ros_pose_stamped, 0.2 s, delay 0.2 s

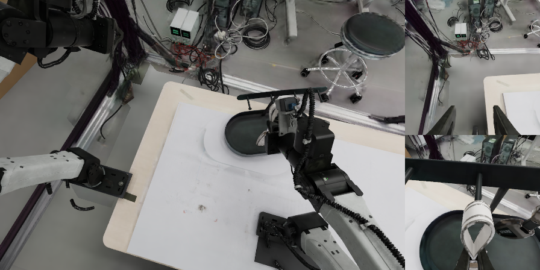R 264 -172 133, 72 39 -57, 48 -88 0, 10. L 301 262 315, 71 -2 -70, -6 -100 -3, 44. Camera -32 -50 704, 35 9 -93, 26 -96 0
right_pose: {position: {x: 0.2642, y: -0.1721, z: 0.1333}, orientation: {x: -0.859, y: -0.219, z: -0.449, w: 0.112}}
right_gripper: {position: 0.0098}
left_pose: {position: {x: 0.3008, y: 0.2624, z: 0.3151}, orientation: {x: -0.921, y: 0.036, z: -0.387, w: 0.003}}
left_gripper: {position: 0.0436}

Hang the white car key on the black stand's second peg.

right_pose: {position: {x: 0.2659, y: -0.1708, z: 0.1386}, orientation: {x: -0.855, y: -0.221, z: -0.455, w: 0.117}}
right_gripper: {position: 0.0000}
left_pose: {position: {x: 0.3011, y: 0.2624, z: 0.3148}, orientation: {x: -0.922, y: 0.036, z: -0.387, w: 0.003}}
left_gripper: {position: 0.0443}
